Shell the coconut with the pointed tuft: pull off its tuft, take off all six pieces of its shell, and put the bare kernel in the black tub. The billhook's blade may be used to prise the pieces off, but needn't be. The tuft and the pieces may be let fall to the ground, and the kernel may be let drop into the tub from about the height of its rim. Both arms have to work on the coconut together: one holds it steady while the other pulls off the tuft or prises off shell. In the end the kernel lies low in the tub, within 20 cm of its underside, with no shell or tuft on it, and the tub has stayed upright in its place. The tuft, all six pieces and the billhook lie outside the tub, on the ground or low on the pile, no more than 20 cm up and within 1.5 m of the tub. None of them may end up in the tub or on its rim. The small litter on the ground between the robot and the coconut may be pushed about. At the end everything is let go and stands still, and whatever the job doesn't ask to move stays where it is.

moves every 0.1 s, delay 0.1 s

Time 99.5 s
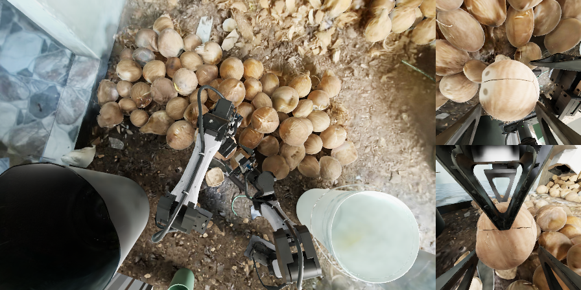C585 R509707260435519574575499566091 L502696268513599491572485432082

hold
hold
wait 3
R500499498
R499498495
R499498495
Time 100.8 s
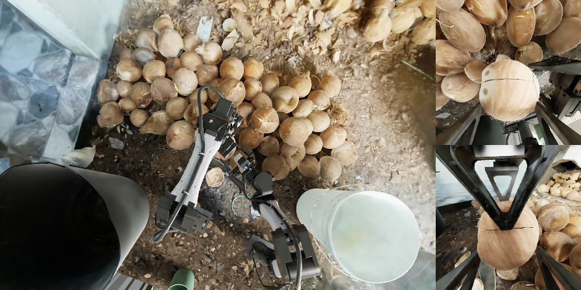C585 R508707260435520574575500566084 L502696268512599492571486431082

R502498496500500500485
R502498497
R502498497500500500489
R502498498500500500489
R502498499501500500489
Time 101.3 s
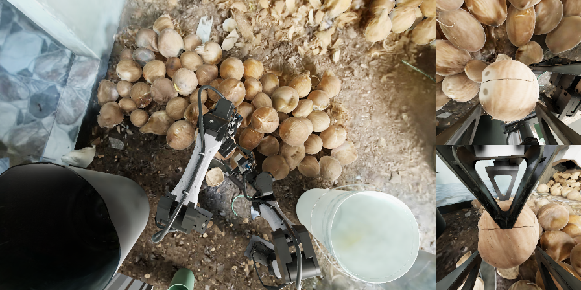C585 R508708260435520574575500566081 L502696268512599492571486431082

R501498500
hold
hold
R500498499
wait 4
L500500501501504500490
L500500501501509499490
L500500501502513499490
L500500501502516499490
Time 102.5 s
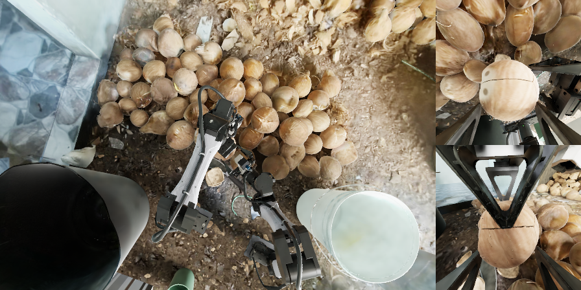C585 R509707259436520574576500565081 L502696267512599491570485430082

L499500501502519498490
L499500500503522498490
L499500500503524498490
R498499500 L498500499503527499490
R497499499 L497500498502526500490
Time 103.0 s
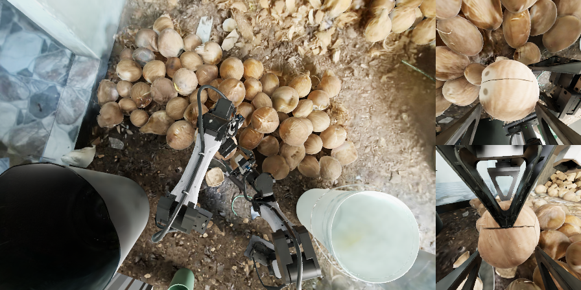C585 R510707260437520575577498564081 L503696268515599492566484427082

R496500499498498502490 L497500498502525500490
R496500499 L497501498502524500490
R497499499 L497501498502523500490
R497500499 L497501498502523501490
R497500499 L498501498502523501490
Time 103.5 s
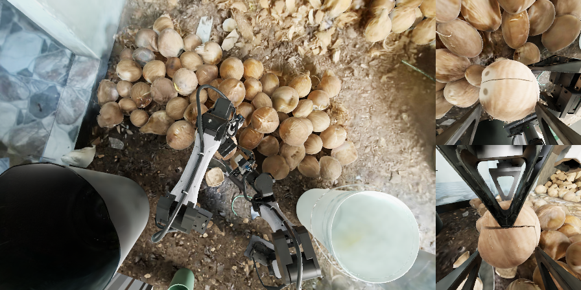C585 R509707259437520575576498565081 L502696268515599492565484425082

R498499500 L498501498502522501490
R502499503 L501500497501515499490
R505498506503504498490 L503500498499507498490
R506498508503505497490 L504500497499503498490
R506499508503505497490 L504500497
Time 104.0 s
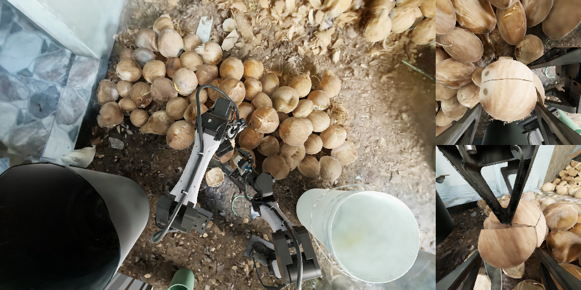C585 R507707257431520570572504569081 L501696269511599493549488414082

R506499508503505497490 L504501497
R506499507503505497490 L503501497
R506499507502505498490 L503501497
R505499506502504499490 L503501497
R504499505501503499490 L502501496
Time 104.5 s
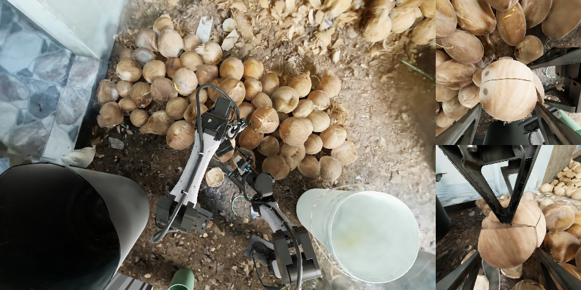C585 R507707258433520572573501568081 L501696269512599494549489413082

R504499505 L502501496
R503499504 L502501496
R503499504 L502501496
R507498500 L501501496498502499490
R510497495 L501502496498504499490
R515496490500500500490 L501502496499510498490
R519495485500498500490 L501502496499515498490
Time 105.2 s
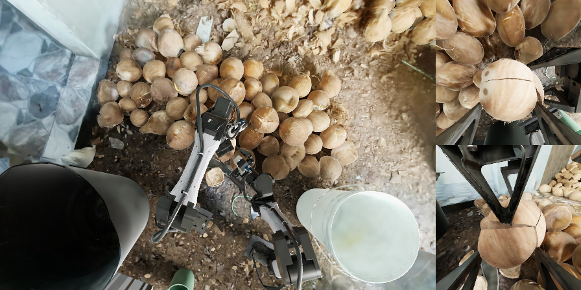C585 R508707258434520573574500567081 L502695269514599494547488412082

R522494485500494500490 L498503496500523499490
R523494486500491500490 L494504498502529501490
R523495492499487500514 L489505500503536498490
R525495497500486500512 L485507500502541496490
R523494506501487501509 L481507500502546489490
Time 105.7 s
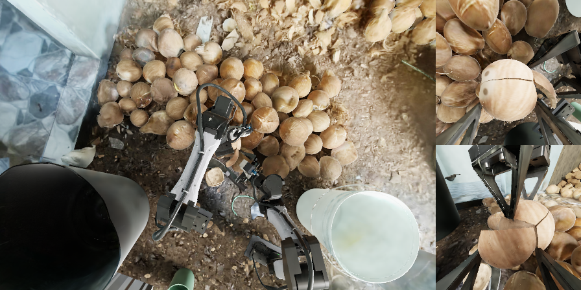C585 R512704252424520562564501577086 L506694269523597491519486403082

R524492516502491501500 L478507498502549484490
R525495522502495500500 L477509495504548482490
R528499527503499499500 L479512491506547482490
R522504519 L486511491507540485490
R499515493496493500500 L494508506513531484490
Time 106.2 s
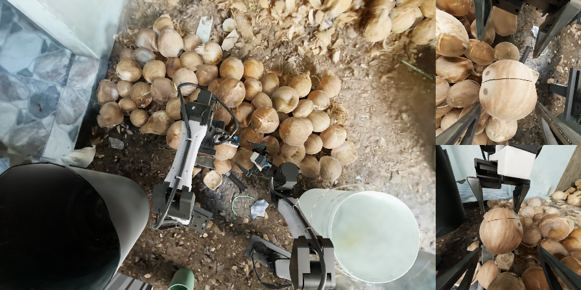C585 R521697260420517557558497582091 L500695267537589475464488407082

R491520485494491501500 L494506506510519490490
R491517486495491502500 L494507505506510495490
R491515486495491503500 L493508504503503499490
R491515485495491503500 L493508504
R491512485496492503500 L492508504
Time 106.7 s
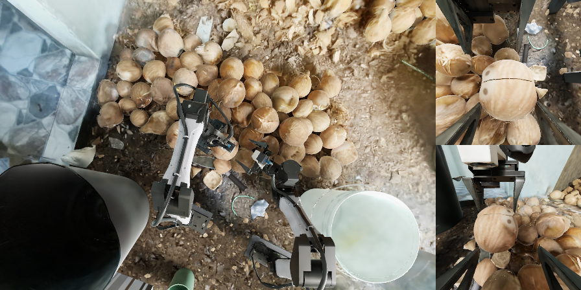C585 R522700261420519557558497582091 L500695268543587474443503418082

R492506487497493503500 L492508504500497502490
R494504488498494502500 L493507504500497502490
R495504490498495502500 L495505503
R496504492498497501500 L497503502
R498504495 L497502501
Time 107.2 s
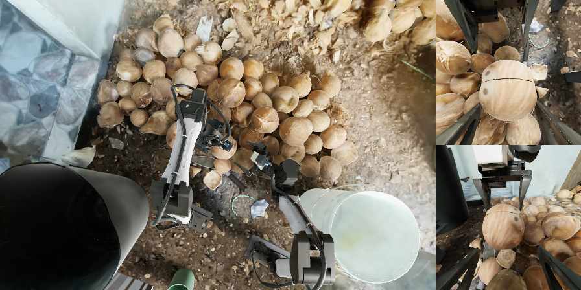C585 R520701258416518552552499585091 L499696268543587475444504417082

R499502498 L498502500
L499501500
hold
hold
hold
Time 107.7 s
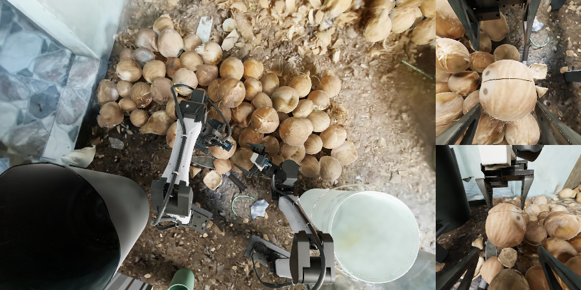C585 R520702257416518551552500586091 L498697268542587475445503417082

R493501500
R486502501
R481503506
R481505513
R484505517499504500500
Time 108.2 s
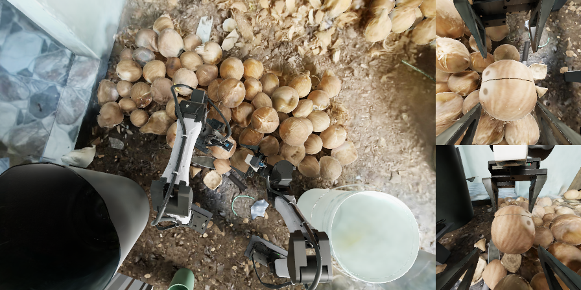C585 R514703256414518547548500588091 L498697268542587475445502416082

R487499521501504500500
R491493520502504500500
R493491518503504500500 L502499500
R495490514503503501500 L504498499
R496490512503502501500 L505498499500501497490
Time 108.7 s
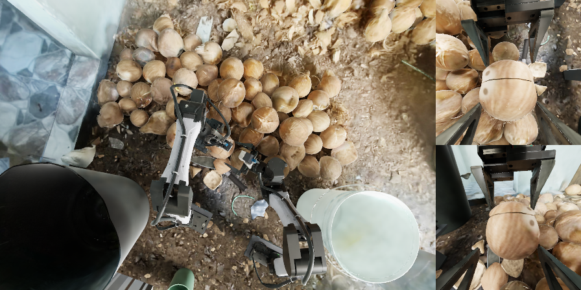C585 R510706259415520549551502586091 L497697269540588475445501416082

R497490511503501501500 L505498499500501497490
R497490511503501500500 L504498499
R497490511503501500500 L504498499
R497490510503501500500 L504498499
R499493507
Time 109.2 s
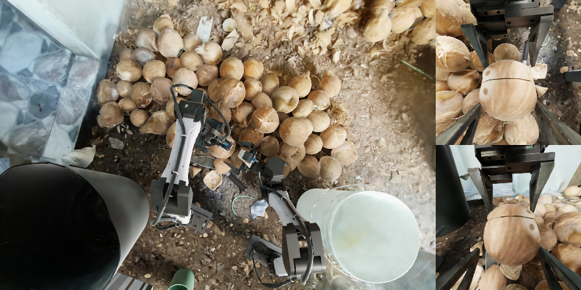C585 R509705260416519550551501586091 L498697269543587475446503416082

R501498503 L498501500
R500499502 L497502500
L496502500
L497502500
L497502500
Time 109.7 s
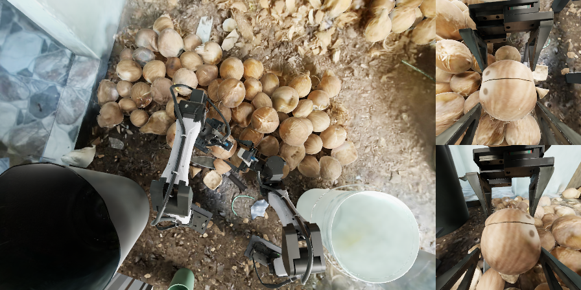C585 R509704261416519550551500586091 L498697269544586475446504416082

L497501500
L497501500
L498501500
hold
hold
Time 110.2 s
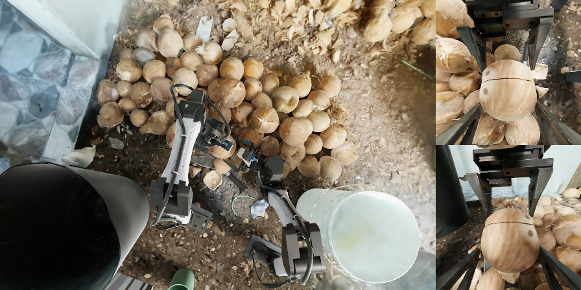C585 R509704261416519550551500586091 L498697269543587475445503416082

hold
hold
R501499500500500500478
R501500500500500500478
R501499500500500500488
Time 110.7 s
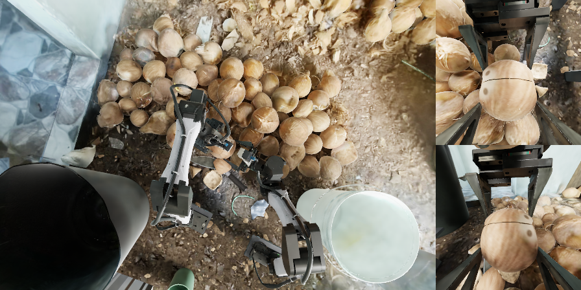C585 R509704262416519550551500586082 L498697269542587475445503416082

R501499501500500500488
R501500501500500500488
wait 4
R501498501 L501502499
R500498501 L503505498
R499497501 L503506498
R499494502 L504506498
R499492502 L504503498
